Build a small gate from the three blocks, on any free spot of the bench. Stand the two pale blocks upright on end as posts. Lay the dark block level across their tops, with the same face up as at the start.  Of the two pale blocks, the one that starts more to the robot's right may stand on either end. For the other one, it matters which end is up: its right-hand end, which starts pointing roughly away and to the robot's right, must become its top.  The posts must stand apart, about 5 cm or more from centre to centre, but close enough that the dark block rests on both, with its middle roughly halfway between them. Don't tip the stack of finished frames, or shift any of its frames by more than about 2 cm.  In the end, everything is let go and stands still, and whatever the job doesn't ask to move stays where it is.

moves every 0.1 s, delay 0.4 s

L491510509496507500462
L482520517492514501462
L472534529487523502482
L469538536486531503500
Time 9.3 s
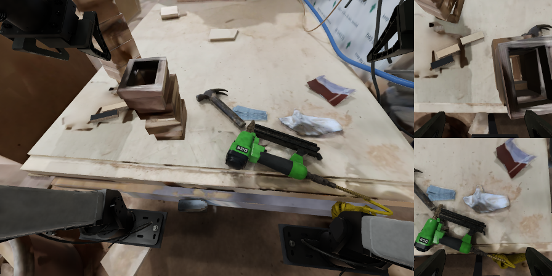C556 R584543319506589546599500489093 L436542331503590545600501491092

L468540539487537505500
L467541540489540506500
L468542539490540508500
L467543539490540510500
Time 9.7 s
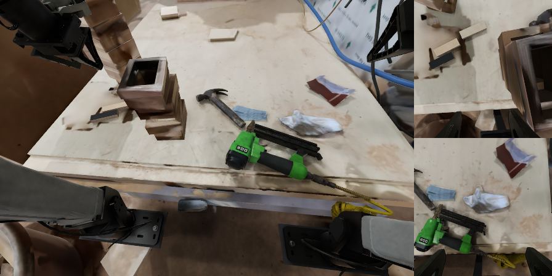C556 R584543319506589546599500489093 L427553338507596528597500478055

L467546537490539512500
L466549537490539514500
L469552536490539516500
L473553536490539517500
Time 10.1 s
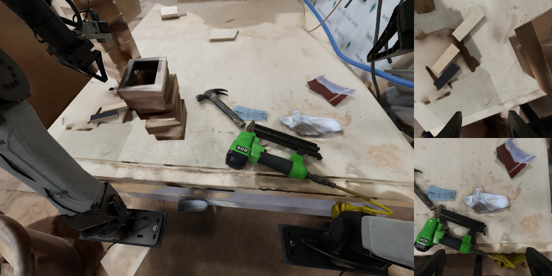C556 R584543319506589546599500489093 L418567350509599511585498448055

L479548532492535517500
L484542531495531515500
L488529522496524512500
L490519517498518509500
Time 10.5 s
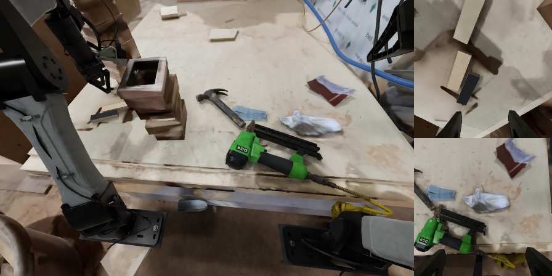C556 R583543319506589546599500489093 L408585362498600496561498421055

L493509512499512506500
L496503508500507504500
L498502506500505502500
L500502506501503501500
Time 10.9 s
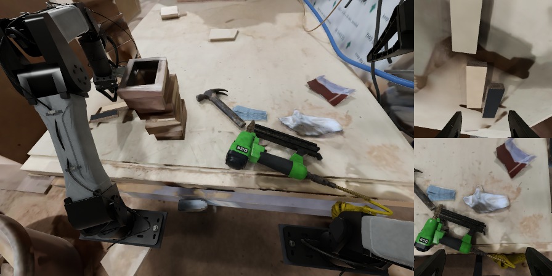C556 R583543319506589546599500489093 L404599370484598491537498407055

L501503506501503501500
L501503506
L501503504
L501502503
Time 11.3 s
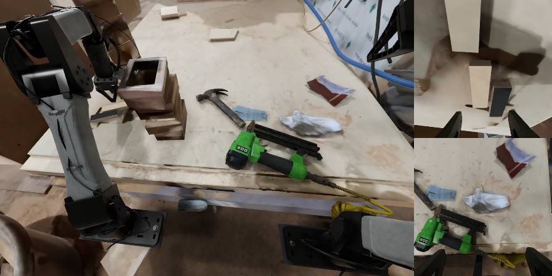C556 R583543319506589546599500489093 L402600371480598492531498405055

L500501502
L500499502
hold
hold
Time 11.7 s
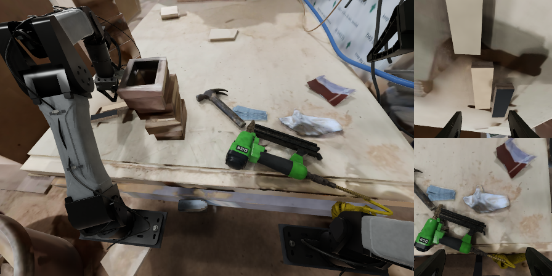C556 R583543319506589546599500489093 L403601372479597492529499404055

hold
hold
hold
L500506500
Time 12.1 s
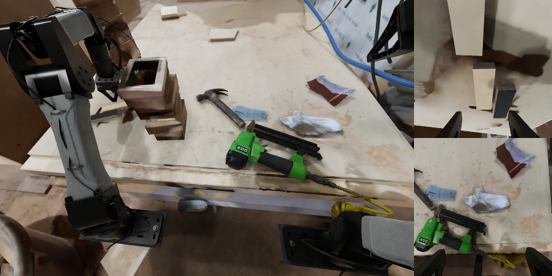C556 R583543319506589546599500489093 L403601372479597493529499404055

L500513500
L501523497
L503532492496500499500
L504530490496500499500
L503526491496500499500
L503521490496500499500
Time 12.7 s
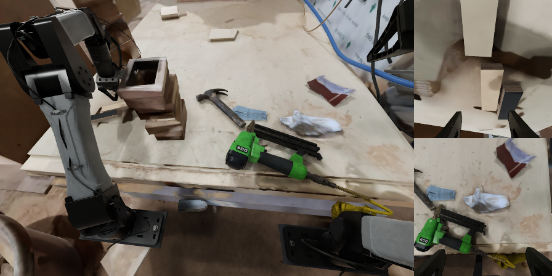C556 R583543319506589546599500489093 L402604375478597496529503404055

L502517491496500499500
L503514490496500499500
L502511491496500499500
L502510491496500499500
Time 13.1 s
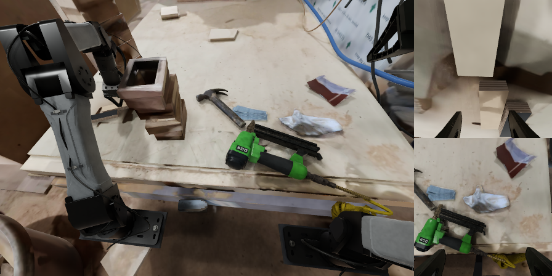C556 R583543319506589546599500489093 L403610374478597496528503404055

L502509491497500499500
L502509491497500499500
L502508491496500499500
L501504494
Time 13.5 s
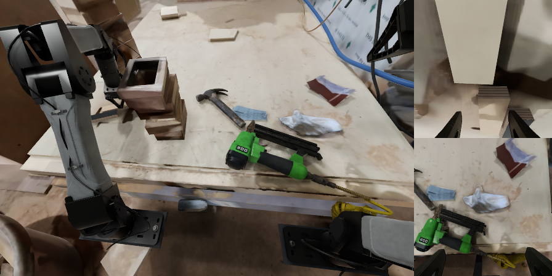C556 R583543319506589546599500489093 L403612374478598496528502404055

L501502497
L501502498
L500502498
L500502498
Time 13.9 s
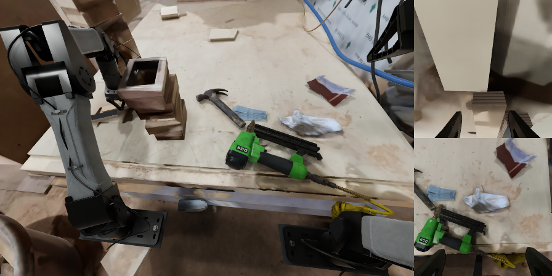C556 R583543319506589546599500489093 L403613373479598494528501404055

L500502498
L501502498
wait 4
L500500500500500500464
L500500500500500500463
L500500500500500500483
L500500500500500500490
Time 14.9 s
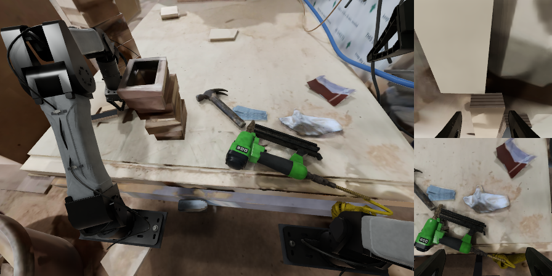C556 R583543319506589546599500489093 L403614373479598494528500404055

L500500500500500500490
L500500500500500500490
hold
hold
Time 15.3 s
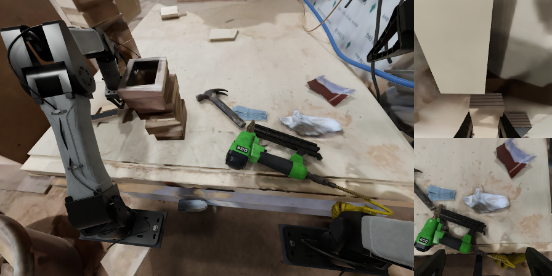C556 R583543319506589546599500489093 L403614373479598494528500404029

L499483497501495496490
L498466495503490492490
L493451500509482487490
L484440507516473484490
L477446508519467482490
L476454509521465482490
L479463509521466482490
L480464510522466483490
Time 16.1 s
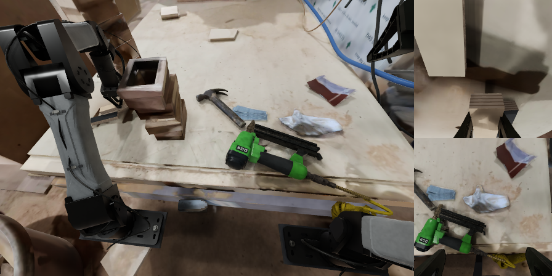C556 R583543319506589546599500489093 L403606368490599488539493408029

L479463511524466484490
L478464508525465485490
L478467506525465486490
L479467505524465486490
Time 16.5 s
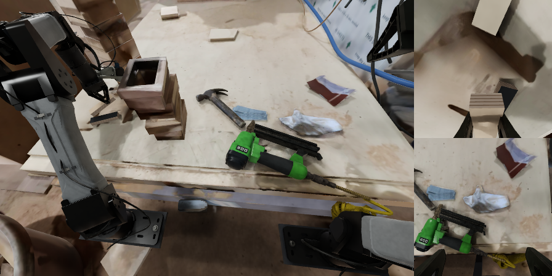C556 R583543319506589546599500489093 L395602368507600499564495423029

L479467504524466487490
L478467504525466489490
L477467502525466491490
L476467500525466491490
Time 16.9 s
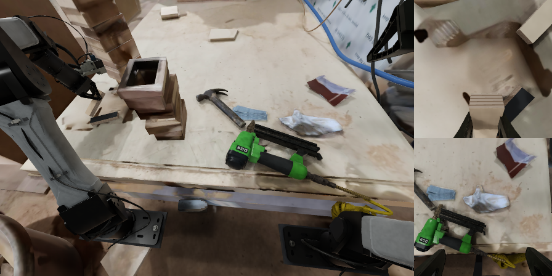C556 R583543319506589546599500489093 L386599370514595528588501452029

L475467499525466493490
L474468498525466494490
L474469497524466496490
L471471496523466497490
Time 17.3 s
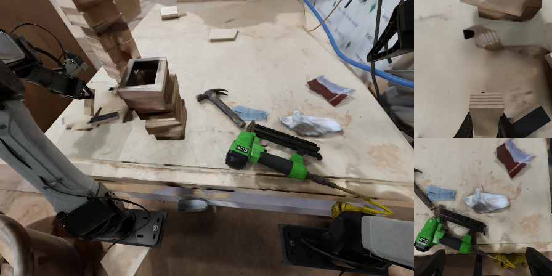C556 R583543319506589546599500489093 L379597371506586551598505480029

L467473495523466500490
L464475495523465503490
L463478497525467506490
L463481500526469508490
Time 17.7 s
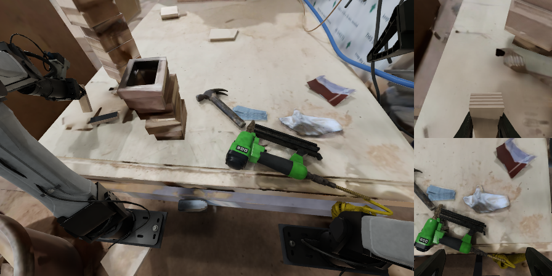C556 R583543319506589546599500489093 L371594373485568572598504517029

L467492504523476508490
L474510506519482506490
L482515504513488504490
L487509503510492503490
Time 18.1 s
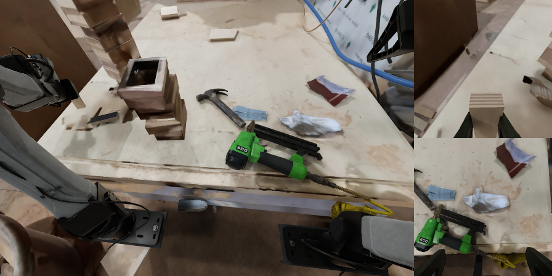C556 R583543319506589546599500489093 L361590374459546579590504544029

L491497502507495502490
L494490502505497502490
L496487502504498502490
L496485502505498502490
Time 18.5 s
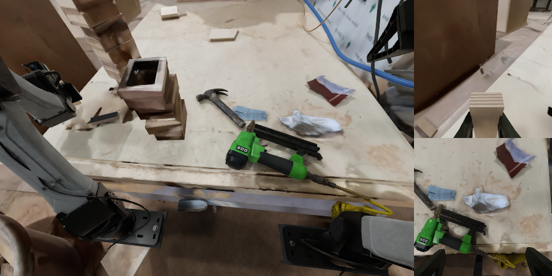C556 R583543319506589546599500489093 L354593377443526578581502558029

L496485503505498502490
L497486503504499502490
L497489502503499501490
L497489502503499501490
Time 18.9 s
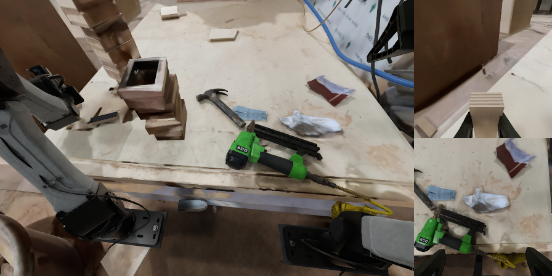C556 R583543319506589546599500489093 L353595376441524577580502560029

L497490502503500501490
L498490502
L498491502
L499493502
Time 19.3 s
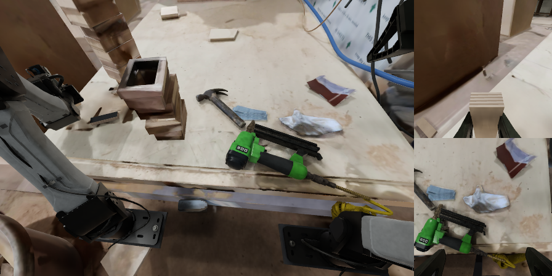C556 R583543319506589546599500489093 L353594376440523577579501561029

L499494502
L499495501
L500496500
L500497500
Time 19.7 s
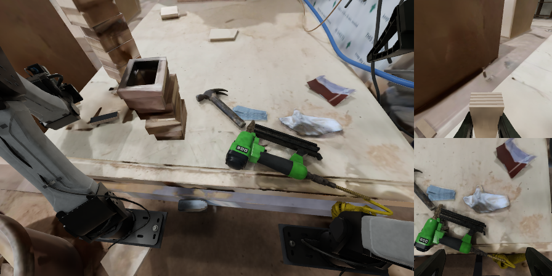C556 R583543319506589546599500489093 L353593377440521577579500562029

L501498500
L500498500
L500498500
L500498500
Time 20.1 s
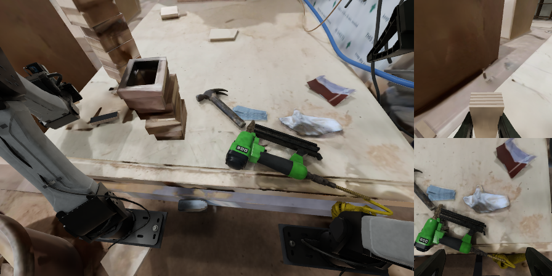C556 R583543319506589546599500489093 L352593377440521577579500562029

L501498500
L501498500
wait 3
L500501500
L500505500
L500510500
L500517500
L500523500
L501530500496500498490
L501533500495500497490
L501532499495500497490
L500527499496500497490
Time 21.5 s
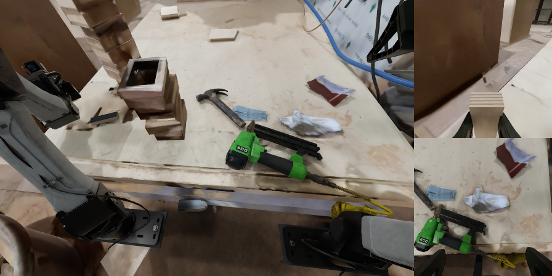C556 R583543319506589546599500489093 L352590378439516578579500562029

L500525499497500498490
L501525499496500497490
L501525499496500497490
L501525499496500497490
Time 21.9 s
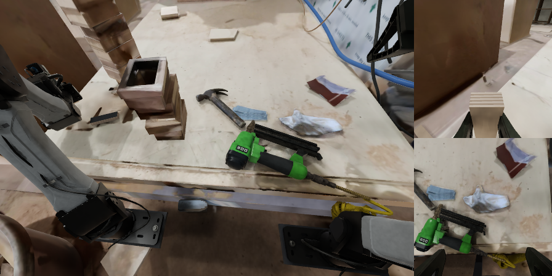C556 R583543319506589546599500489093 L352592378439517578579500562029

L501525499496500497490
L501521499496500497490
L501511499
L500504500
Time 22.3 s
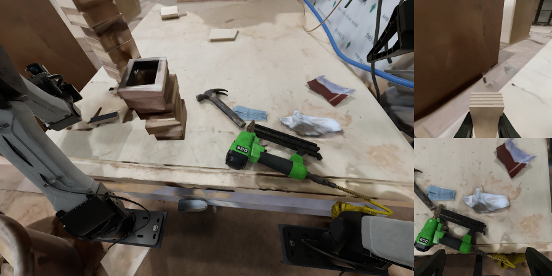C556 R583543319506589546599500489093 L352593378439516578579500562029

L500504500
L500504500
L500504500
L500504499
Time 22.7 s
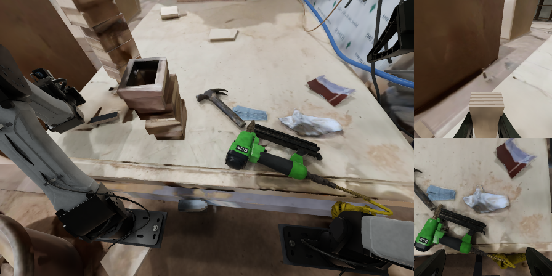C556 R583543319506589546599500489093 L352597377440519577579500562029

L500504499
L501504499
L501504499
L501503499
L500504499
L500503499500500500528
L500503499500500500528
L501501500500500500517
L501495500
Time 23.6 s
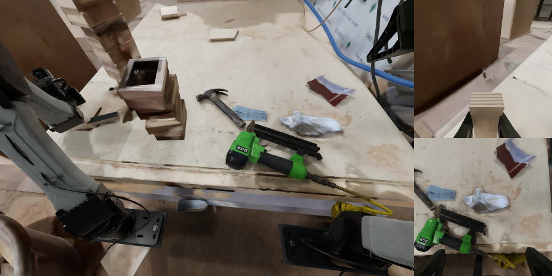C556 R583543319506589546599500489093 L352597378440519577579500562029

L500493500
L500493500
L500493500
L500494500
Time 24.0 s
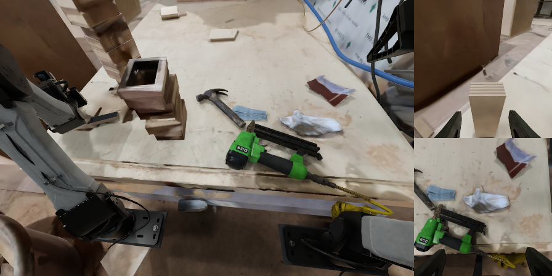C556 R583543319506589546599500489093 L352600377440522577579500562056

L507490490500500500500
L514486480499500499500
L528480475494493495500
L536475477489487491500
L537475486488479489500
L531477493489473489500
L524482495490468487500
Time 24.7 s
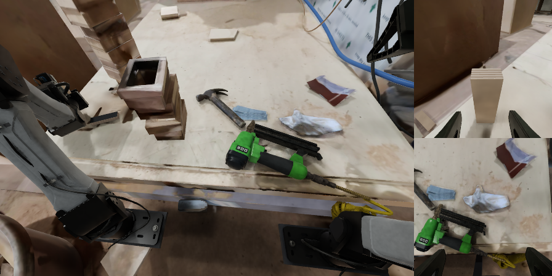C556 R583543319505589546599500489093 L356601373440527576579500562056

L518477499493465488500
L516469503498464488500
L518468507501464487500
L521478511502465484500
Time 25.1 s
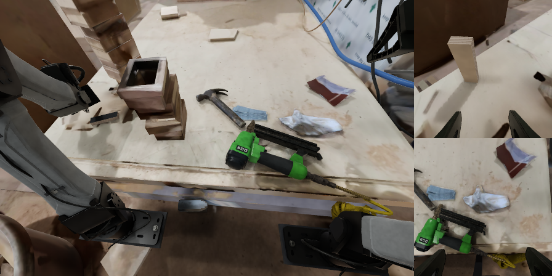C556 R583543319505589546599500489093 L374602368438559552568506573056

L526494513501466481500
L530503516502468478500
L535505520504470476500
L539506523505472474500
